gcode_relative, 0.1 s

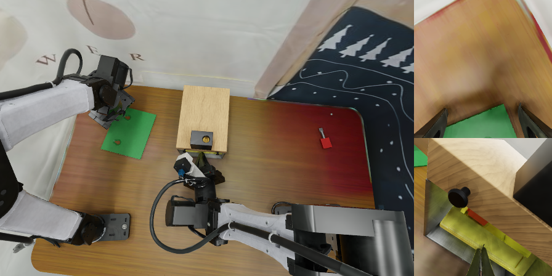R 189 -3 43, 93 5 -35, 23 -84 49, 0. L 360 285 17, 26 33 -91, 78 -62 0, 80. Camera 85 -3 609, 27 -3 -96, -4 -100 2

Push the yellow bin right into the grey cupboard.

T2 G91 G1 X0.3 Y-1.2 Z0.7 A0.0 B0.0 C0.0 S80.2
